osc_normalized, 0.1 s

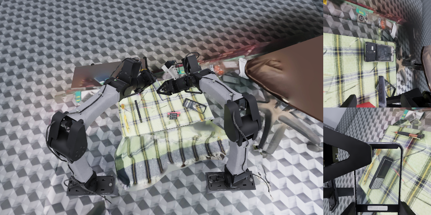R 396 -19 167, 7 83 -55, 57 -49 -66, 52. L 437 32 193, 56 -49 -67, 15 -74 66, 55. Camera -103 -17 950, 46 0 -89, -3 -100 -2

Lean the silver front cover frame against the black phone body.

[0.002, 0.000, 0.005, 0.000, 0.000, 0.000, 0.19, 0.003, 0.002, 0.001, 0.000, 0.000, 0.000, -0.21]
